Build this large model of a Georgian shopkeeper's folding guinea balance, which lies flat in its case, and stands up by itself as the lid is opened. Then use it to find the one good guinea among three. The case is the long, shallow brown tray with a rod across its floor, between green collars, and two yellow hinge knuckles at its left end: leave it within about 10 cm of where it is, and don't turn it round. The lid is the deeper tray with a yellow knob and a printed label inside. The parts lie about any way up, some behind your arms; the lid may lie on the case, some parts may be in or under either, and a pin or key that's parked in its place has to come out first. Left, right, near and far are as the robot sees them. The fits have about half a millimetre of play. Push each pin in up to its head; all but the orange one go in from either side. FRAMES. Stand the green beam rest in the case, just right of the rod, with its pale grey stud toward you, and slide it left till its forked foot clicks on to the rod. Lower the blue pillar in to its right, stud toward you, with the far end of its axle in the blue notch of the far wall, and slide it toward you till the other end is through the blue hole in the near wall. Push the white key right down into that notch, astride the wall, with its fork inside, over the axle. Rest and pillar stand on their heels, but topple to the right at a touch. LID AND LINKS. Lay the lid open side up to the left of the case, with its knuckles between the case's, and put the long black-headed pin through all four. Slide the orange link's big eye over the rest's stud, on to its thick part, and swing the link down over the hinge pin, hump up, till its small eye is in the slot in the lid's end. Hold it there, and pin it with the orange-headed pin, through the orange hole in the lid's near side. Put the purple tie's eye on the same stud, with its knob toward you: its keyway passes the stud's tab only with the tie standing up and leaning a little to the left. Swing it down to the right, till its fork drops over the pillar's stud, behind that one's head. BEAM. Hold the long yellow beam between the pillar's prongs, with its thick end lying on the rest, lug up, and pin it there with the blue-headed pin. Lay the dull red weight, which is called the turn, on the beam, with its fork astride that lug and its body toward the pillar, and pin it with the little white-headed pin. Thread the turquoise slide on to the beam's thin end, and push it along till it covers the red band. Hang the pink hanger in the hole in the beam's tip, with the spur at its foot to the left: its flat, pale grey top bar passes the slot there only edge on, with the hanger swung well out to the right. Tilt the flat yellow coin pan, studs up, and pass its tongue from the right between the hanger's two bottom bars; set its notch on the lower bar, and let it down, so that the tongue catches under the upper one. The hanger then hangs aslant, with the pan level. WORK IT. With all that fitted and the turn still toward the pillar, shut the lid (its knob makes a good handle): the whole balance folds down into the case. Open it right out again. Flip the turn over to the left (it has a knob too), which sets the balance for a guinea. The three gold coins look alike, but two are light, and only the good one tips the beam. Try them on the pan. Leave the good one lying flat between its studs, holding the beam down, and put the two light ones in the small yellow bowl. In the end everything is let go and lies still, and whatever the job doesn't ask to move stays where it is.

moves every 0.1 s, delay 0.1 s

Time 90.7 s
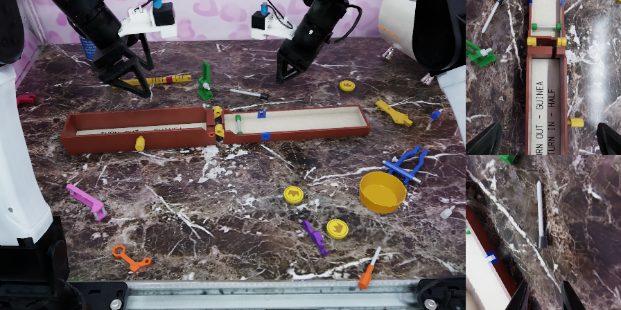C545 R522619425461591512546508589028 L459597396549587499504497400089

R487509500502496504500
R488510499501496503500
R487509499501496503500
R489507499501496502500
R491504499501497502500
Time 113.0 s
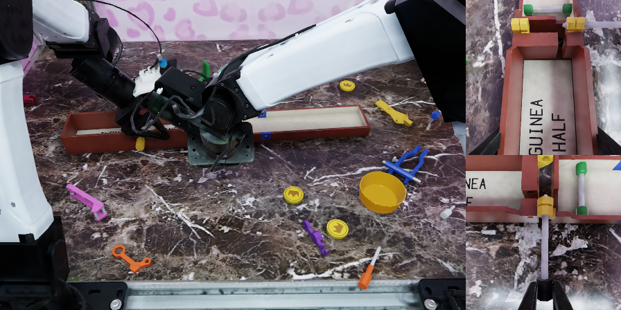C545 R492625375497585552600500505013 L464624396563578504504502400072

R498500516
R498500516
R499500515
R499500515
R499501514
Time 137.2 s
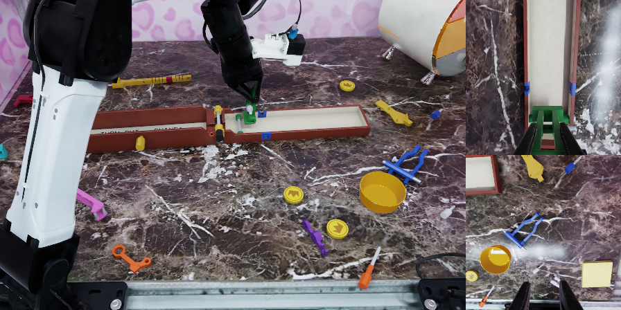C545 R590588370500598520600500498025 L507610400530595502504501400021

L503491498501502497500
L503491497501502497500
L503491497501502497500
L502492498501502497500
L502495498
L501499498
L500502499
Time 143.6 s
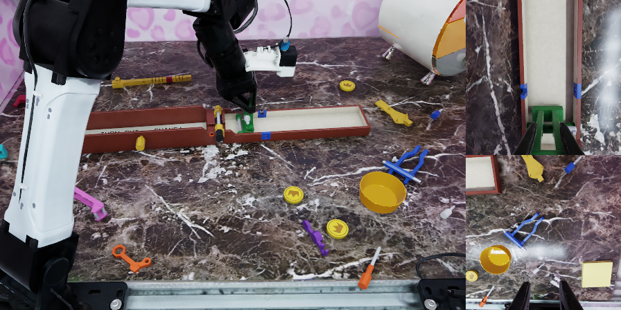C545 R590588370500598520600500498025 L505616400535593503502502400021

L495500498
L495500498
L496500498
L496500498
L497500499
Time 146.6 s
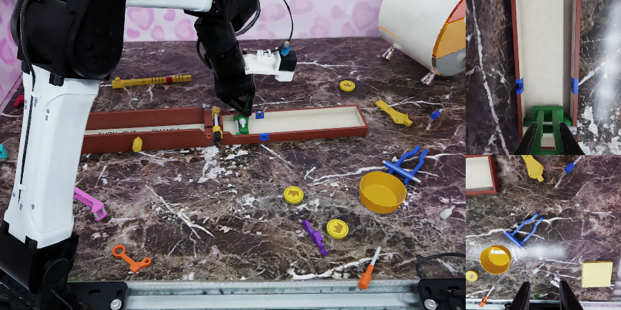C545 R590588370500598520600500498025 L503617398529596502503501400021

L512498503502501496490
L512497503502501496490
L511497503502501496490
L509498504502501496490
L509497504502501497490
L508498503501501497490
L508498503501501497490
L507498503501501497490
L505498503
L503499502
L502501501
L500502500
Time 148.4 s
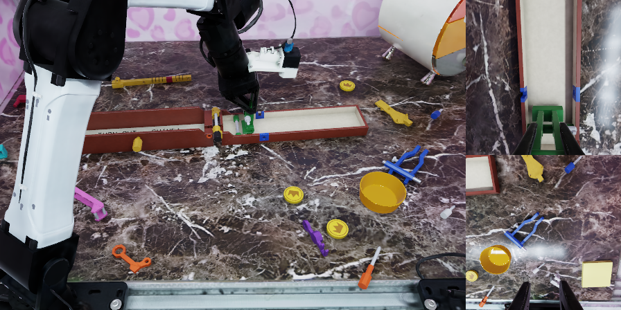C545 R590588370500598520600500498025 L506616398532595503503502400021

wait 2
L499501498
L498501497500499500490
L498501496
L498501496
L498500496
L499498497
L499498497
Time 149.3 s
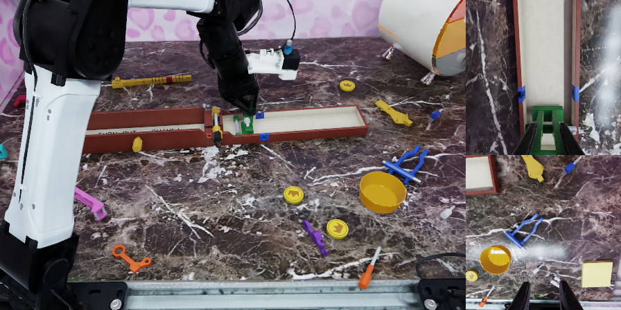C545 R590588370500598520600500498025 L505617398532595503503502400021

L499498497
L499498498
L499498498
L499499498
L499499498
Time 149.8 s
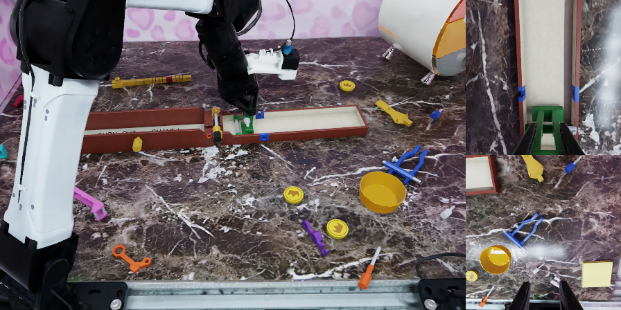C545 R590588370500598520600500498025 L505616398532595504504503400021

L499499498
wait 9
L502499499
L504499499500501499490
L502499500
L499498501
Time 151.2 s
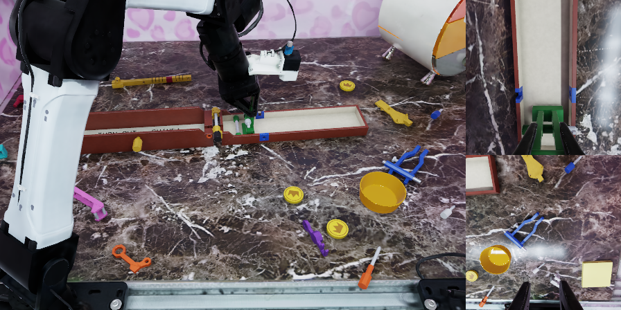C545 R590588370500598520600500498025 L506616397532595503503502400021

L497498502
L497499502
L497499501
L497499501
L496499502
L496499503
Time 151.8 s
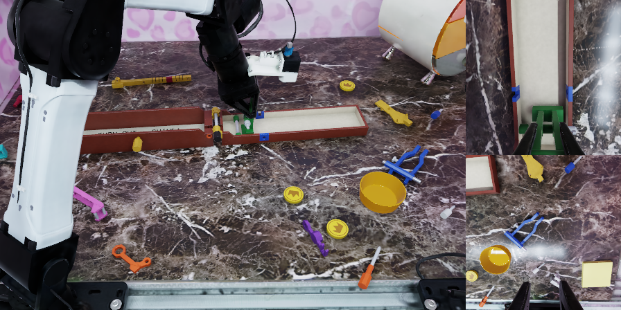C545 R590588370500598520600500498025 L505617396532595503503502400021

L495499504
L495499504
L494499504
L494499505
L495499505
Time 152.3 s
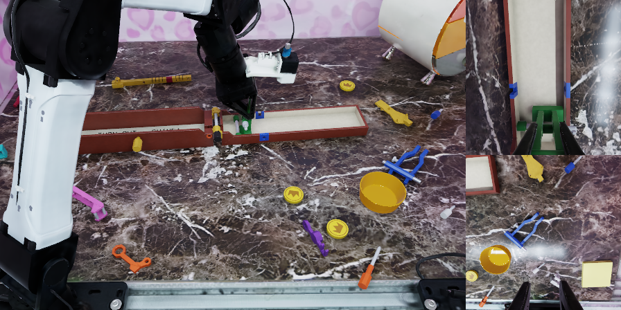C545 R590588370500598520600500498025 L504617395532595502502502400021

L496499505
L496499505
L496499505
L496499505
L496499505
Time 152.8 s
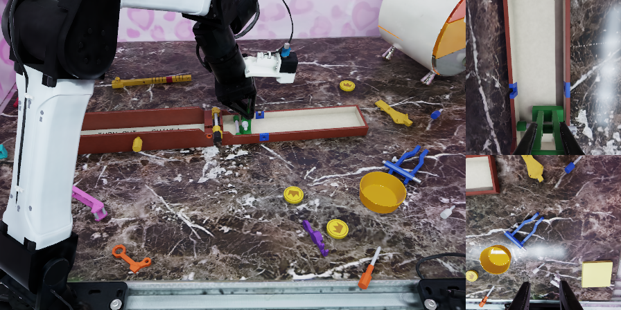C545 R590588370500598520600500498025 L504616395533594502502501400021

L496499505
L497500505
L497500504
L498500503
L498500502
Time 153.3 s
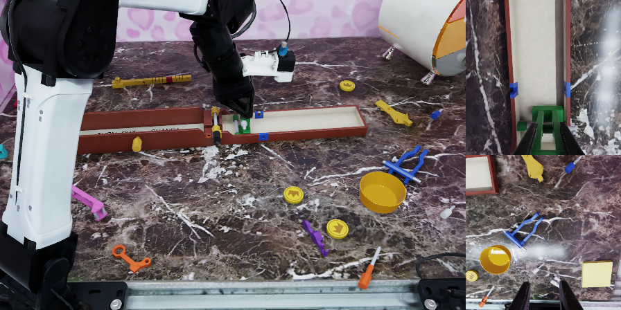C545 R590588370500598520600500498025 L504616396534594502502501400021

L498500502
L498500502
L498500502
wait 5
L504499503
L506499504
L509498505502499501490
L513499505
L514501502
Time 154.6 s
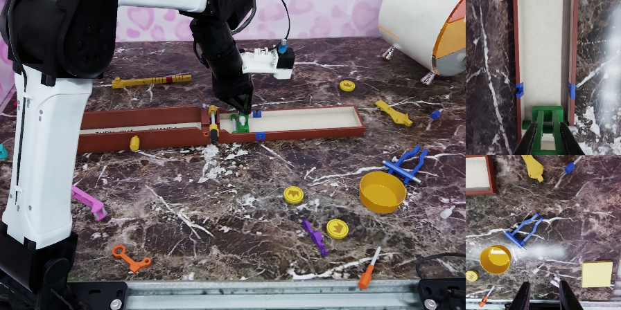C545 R590588370500598520600500498025 L503615399532595506503506400021

L511505499
L508508498497501499490
L508511494495501499490
L508511494495501498490
L509511494495501498490
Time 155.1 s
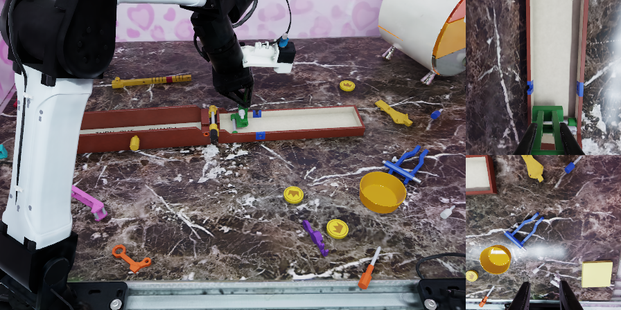C545 R590588370500598520600500498025 L503613400530595509503508400021

L510511494495501498490
L510511493495501498490
L511511493495501498490
L511510493495502498490
L509509494495501498490
L505506495496500499490
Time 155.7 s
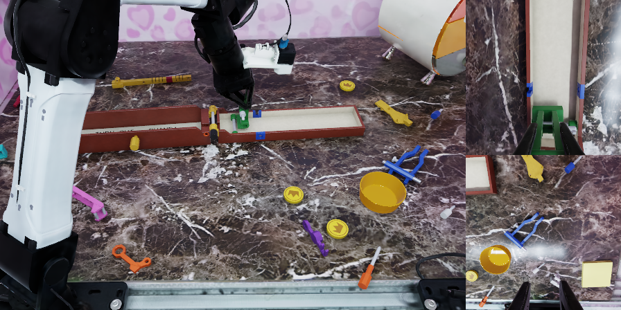C545 R590588370500598520600500498025 L503616400531595506503505400021

L505501496
L504498497
L503498498
L502498499
hold
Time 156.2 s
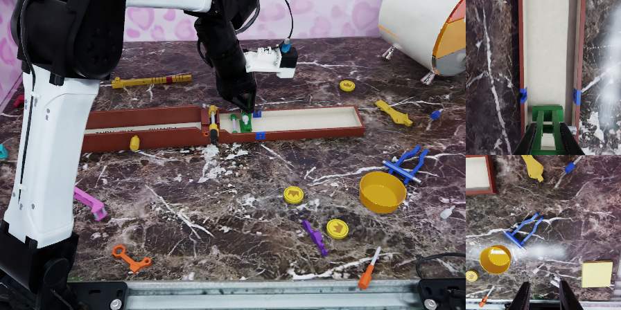C545 R590588370500598520600500498025 L505616399532595504504503400021

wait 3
L499499500500502499490
L499500499499503499490
hold
hold
L498502500
L498502500
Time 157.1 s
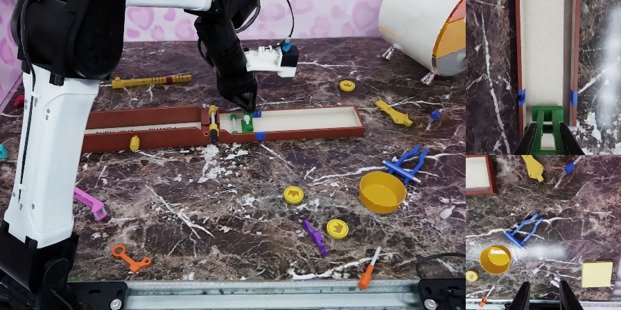C545 R590588370500598520600500498025 L505616399533594503502502400021

L499502500
L499502500
L499502500
hold
hold
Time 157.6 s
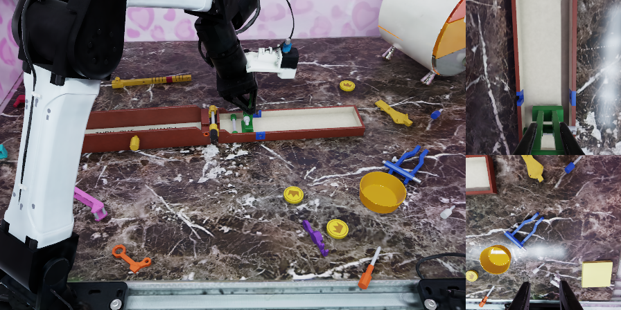C545 R590588370500598520600500498025 L505616399533594502500502400021

hold
L498500501
L498500502
L497500502
L497500503501499500490
L497499503
L497499502
L497499501
L497500501
L497500501
L497500501
L498500500
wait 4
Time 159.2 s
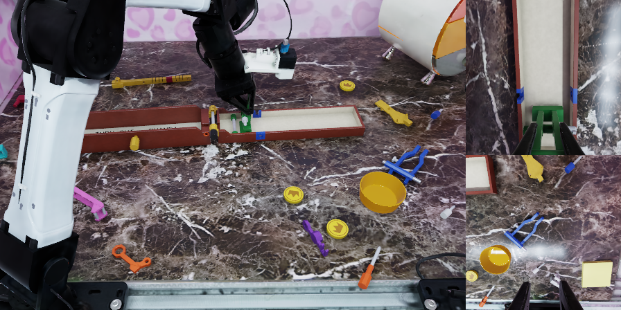C545 R590588370500598520600500498025 L504616399533594502501502400021

L499498501
L499498502
L498499502
L497499501
L496499501
L495499501
L495499501
L494499501
L493500501
L492500501
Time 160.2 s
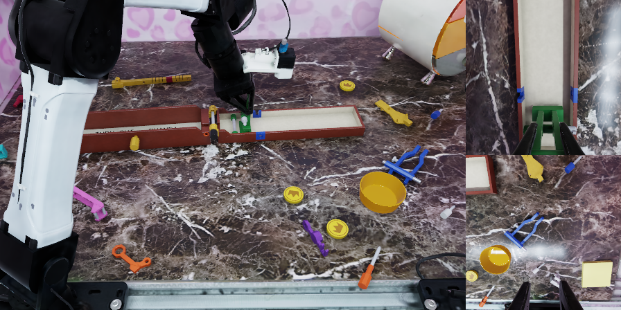C545 R590588370500598520600500498025 L504616399534594502501502400021

L492500501
L492500500
L492500500
L492500500
L493500499
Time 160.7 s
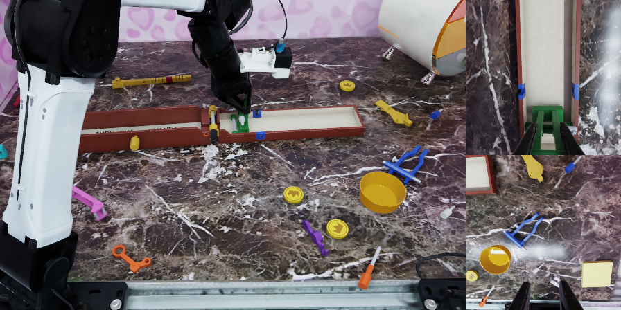C545 R590588370500598520600500498025 L503616399534594503501502400021

L494500499
L495500499
L495500499
L495500499
L495500499
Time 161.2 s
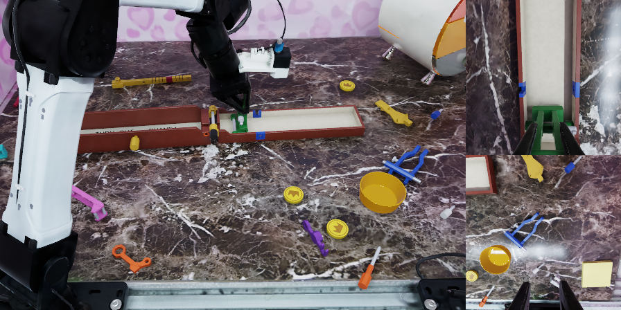C545 R590588370500598520600500498025 L502616399534594503501503400021

L496500500
L497500500
L497500501
L497500501
L497500501
L498500501
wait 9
L498500500
L497500500
L497500499
L497500499
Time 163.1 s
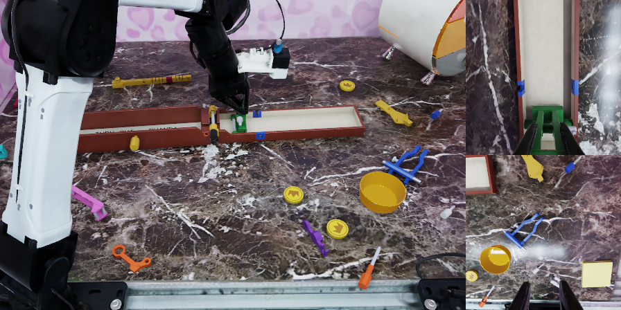C545 R590588370500598520600500498025 L502616399534594502501502400021

L498500499
hold
L505500499
L506500500
L506499500
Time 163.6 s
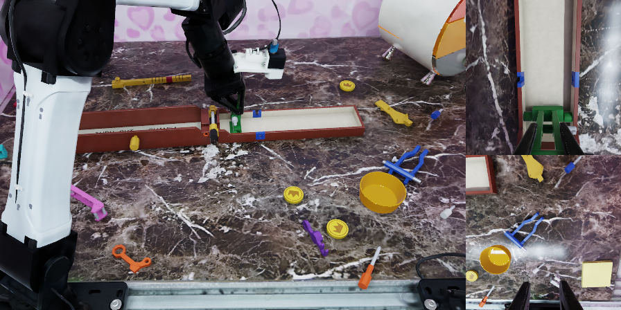C545 R590588370500598520600500498025 L499616399532595502502501400021

L506499500
L506500499
L505500499
L505500499
L505500499
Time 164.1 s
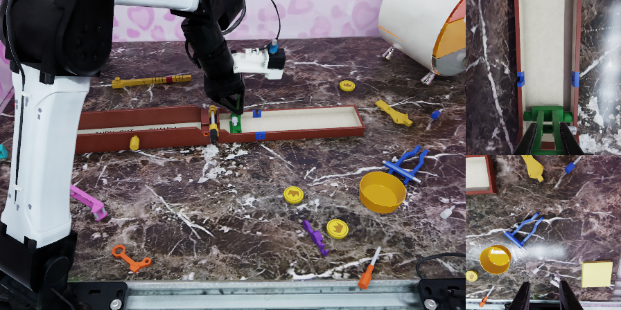C545 R590588370500598520600500498025 L499616399532595503502502400021

L504500500
L503500500
L503500501
L502500501
L502500501
L502500501
L502500501
L502500501
L502500501
L502500501
L502500501
L502500501
L500500500
L497500500
L495500500
L493500500
L492500498
L491499498
L490500498
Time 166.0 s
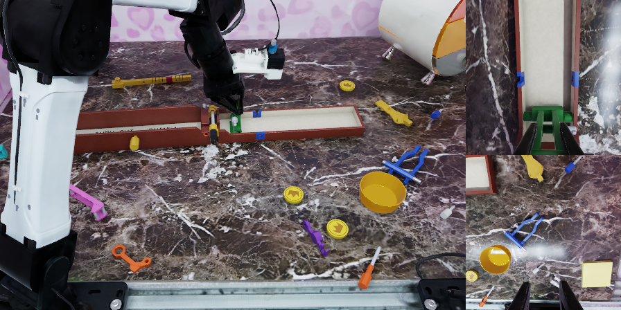C545 R590588370500598520600500498026 L499616399534594503502503400021

L489500498
L488500498
L487500497
L487500497
L487500498
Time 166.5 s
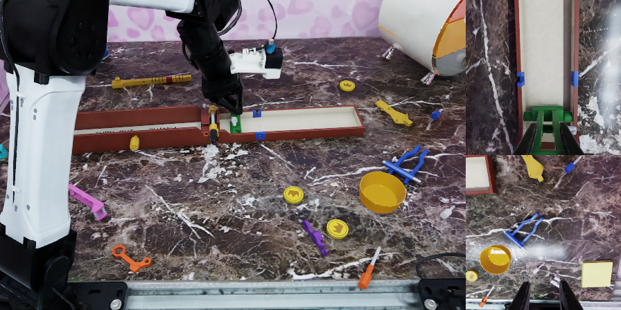C545 R590588370500598520600500498026 L499616399535593503501503400021

L487500498
L487500498
L488500498
L488500498
L488500498
L489500498
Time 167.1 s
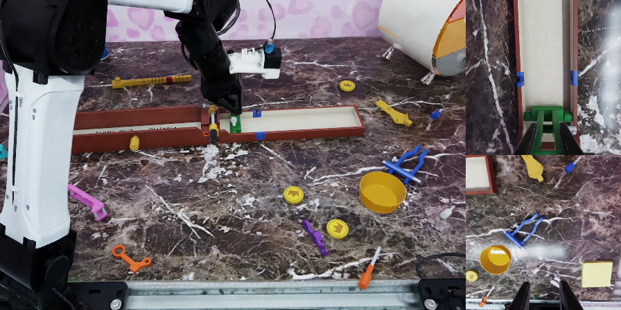C545 R590588370500598520600500498026 L499616399536593503500503400021

L490500499
L492500499
L494500499
L496499499
L498499499
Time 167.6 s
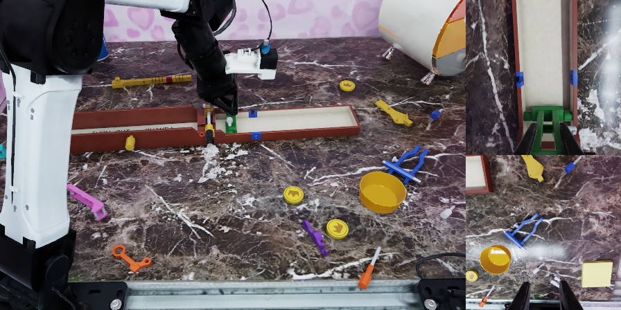C545 R590588370500598520600500498026 L496616398534594503500503400021

hold
hold
hold
hold
hold
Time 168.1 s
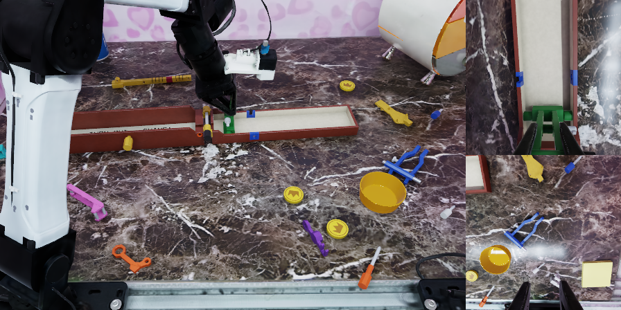C545 R590588370500598520600500498026 L496616398533594503501503400021

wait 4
L500499500
L499500500
L498500500
L496500500
L495500500
L495500500500499499490
L496500500
L496500500
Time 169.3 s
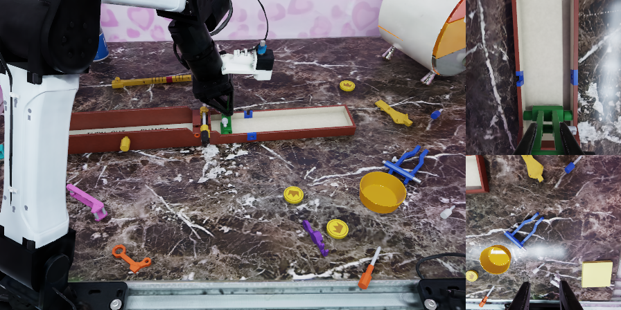C545 R590588370500598520600500498026 L494616398533594503502502400021

L497500501
L498500501501500499490
L499500501
L499500501
hold
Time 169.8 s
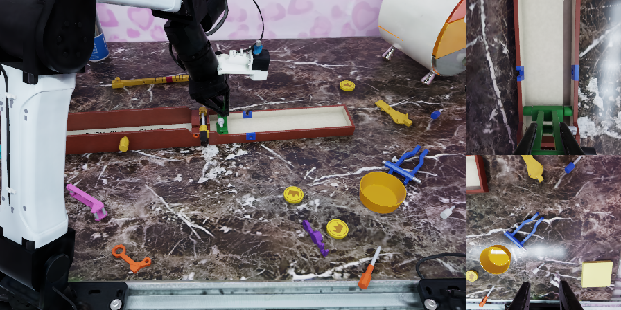C545 R590588370500598520600500498026 L492616398532595503503502400021

hold
hold
hold
hold
hold
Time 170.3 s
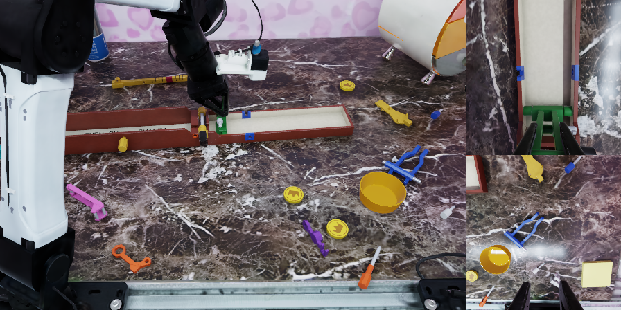C545 R590588370500598520600500498026 L492616398532595503504502400021

hold
hold
hold
L500500501
L499500500500500499490
hold
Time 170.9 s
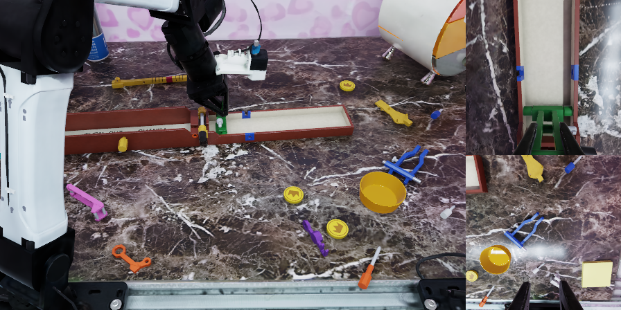C545 R590588370500598520600500498026 L492616398533594503503502400021

hold
L500500500500499500514
L500500500500499500513
L500500499499499499510
L504500497
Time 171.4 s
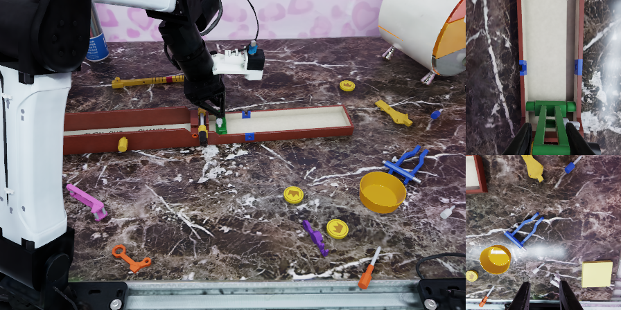C545 R590588370500598520600500498026 L490616399532595505504504400033

L506500496
L506501496
L506500497
L506500497
L504500498
L503501499
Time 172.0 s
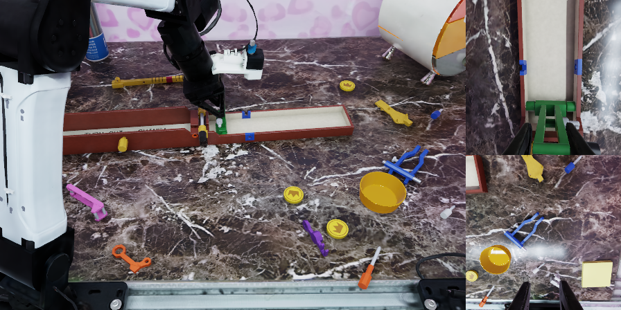C545 R590588370500598520600500498026 L490616398533594504504503400033

hold
hold
hold
hold
R497509502495506501500 L498497500
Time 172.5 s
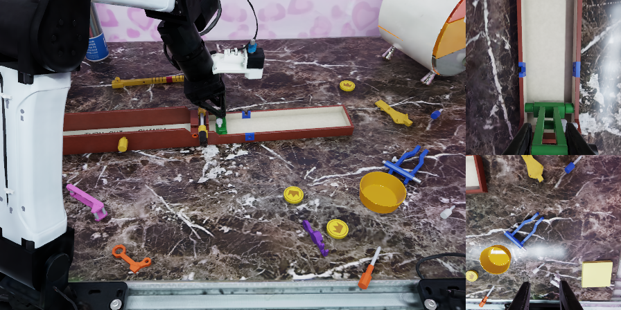C545 R590588370500598520600500498026 L491616398534594504504502400033

R494519503491511503500 L497492500
R492525504487516504509 L495487500
R491526504487518505509 L495483500
R491525504488519505509 L495478501
R492523504489519505500 L494475502
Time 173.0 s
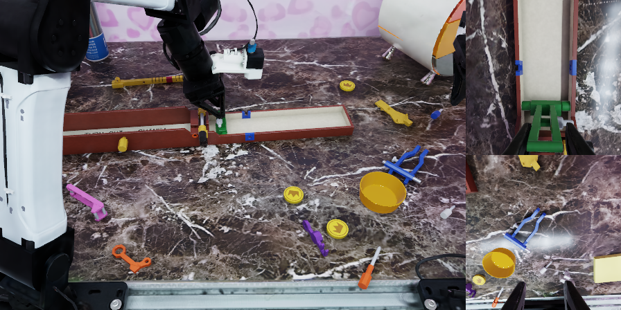C545 R589596371499600505598502482036 L490615397533594502504500400033

R490524505488520505500 L493471503503501500500
R489525505488520506500 L492469503503501500500
R489524505488520506505 L492460502
R490521506490520506505 L492453501
R492515506492516504500 L493457500
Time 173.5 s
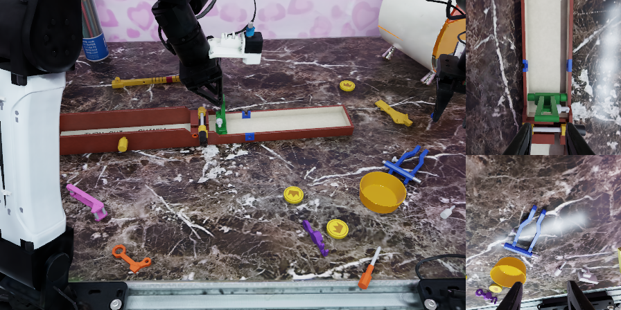C545 R586607372493599489591502460042 L490605398534594503504502400033

R492515507492516504505 L493470498
R492516507491517505505 L492485496
R491519507490518505507 L493494496
R491519505490517505500 L494494500
R493514505492515504500 L495494502
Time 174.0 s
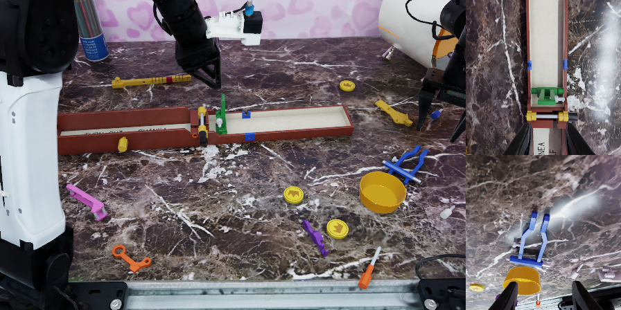C545 R584615373486597478583500444051 L489599397534594503504502400033

R494510504493513504500 L495494502
R495507504494511503500 L496494503
R495507503494510503500 L498494502
R495508502494509503500 L499495502
R495508502494509503500 L499497501
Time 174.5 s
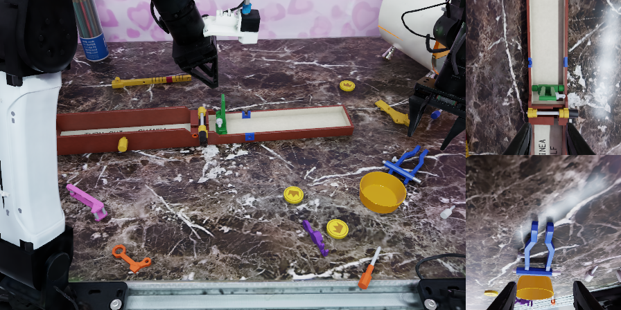C545 R582619374480594474575498434051 L488598398534594503503502400033

R495507502494508503500
R496505501496507503500
R497502500497505502500
R498500499498503501500
R498500498497502501500
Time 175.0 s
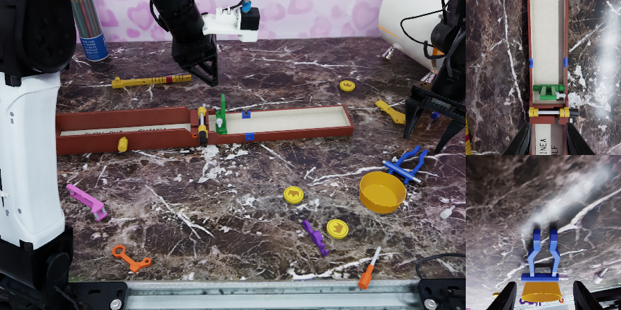C545 R581622375477593472571497430051 L488597398534594504503503400033

R498500498497502501500
R498500498497502501500
R498499498
R499498498
R499498497
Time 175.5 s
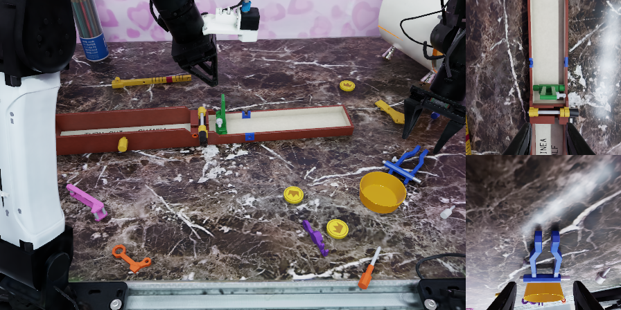C545 R581622375476593472570497429051 L488597398534594504503503400033

R499499496
R500500497
R500500498
hold
hold
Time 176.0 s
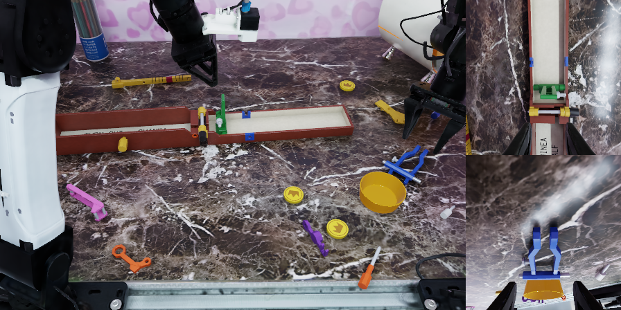C545 R581621375475592470570496429051 L488597398534594504503503400033

R500507499501500501500
R499514498
R498520497502500502500
R498522497
R499517500503500502500
R498514503503499501500
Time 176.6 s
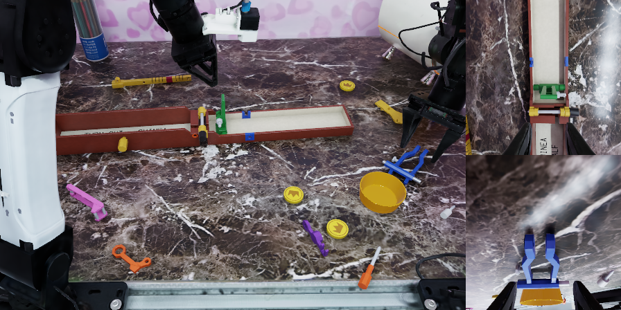C545 R580626372474591469569496428051 L488597398534594504503503400033

R497512503503499501500
R497512501
R497512499
R497512499
R497510499
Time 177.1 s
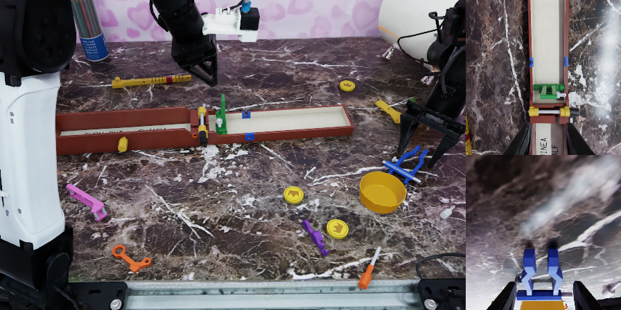C545 R580629373473592471569497428051 L488597398534594504503503400033

R497510499
R497509500
R497508500
R497506500
R497505500
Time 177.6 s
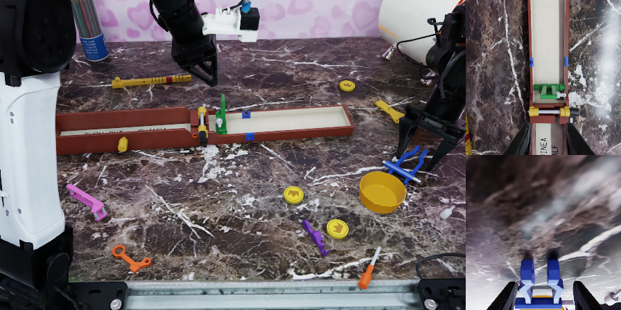C545 R580630372473592471569498428051 L488597398534594504503503400033

R497505499
R497505499
R498504499
R499502501
hold
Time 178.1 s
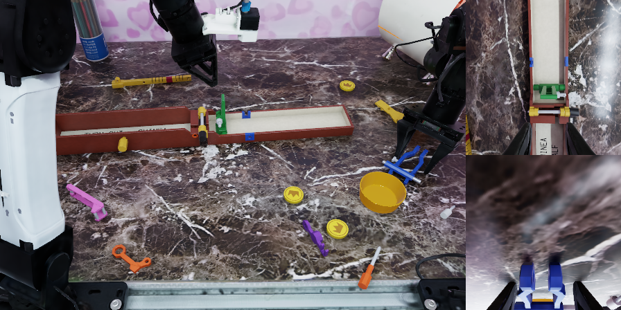C545 R579632372473592472570498428051 L488597398534594504503503400033

hold
hold
R500500500500500500495
R500500500500500500495
R500500500500500500490
R500500500500500500490
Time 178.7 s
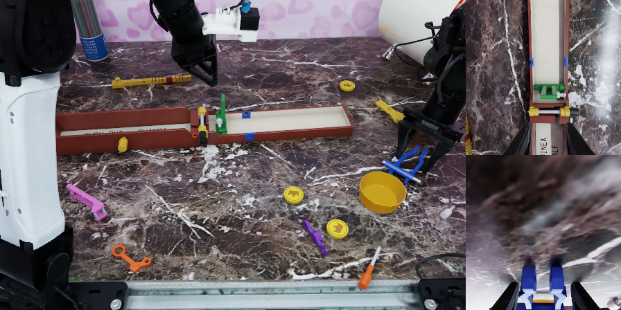C545 R579632372473592472570498428043 L488597398534594504503503400033

R500500500500500500490
R500500500500500500490
R500500500500500500490
R500500500500500500495
R500500500500500500495
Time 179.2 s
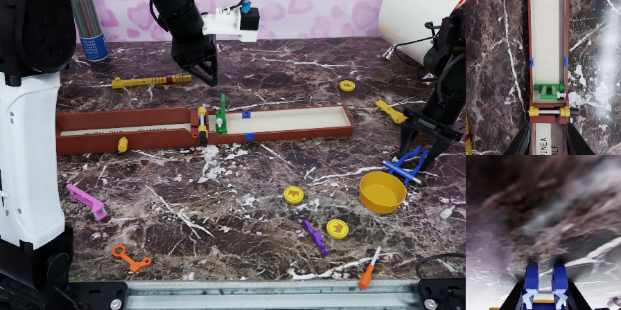C545 R579632372473592472570498428036 L488597398534594504503503400033

R500500500500500500495
R500500500500500500505
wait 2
R501486500 L491498494499493500500
R503472501 L481496490498485501500
R499458503503498501500 L474495486498480501500
R496447505505496502500 L473493488499478501500
